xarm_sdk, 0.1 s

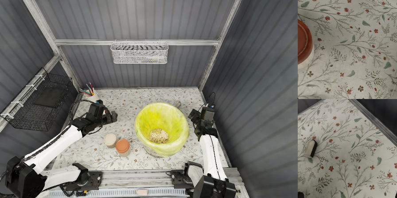R 304 -408 196, 74 -30 -60, -50 -84 -20, 94. L 316 174 187, 67 -17 -73, 7 -95 29, 94. Camera -130 -71 883, 65 -1 -76, -2 -100 0
right.set_servo_cartesian([303.6, -407.9, 195.6, -161.2, -50.8, -45.7])
right.set_gripper_position(850)
left.set_servo_cartesian([316.2, 174.0, 186.7, 158.3, -38.5, 18.2])
left.set_gripper_position(850)

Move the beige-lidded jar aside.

left.set_servo_cartesian([258.5, 175.9, 172.4, 162.4, -18.8, 34.2])
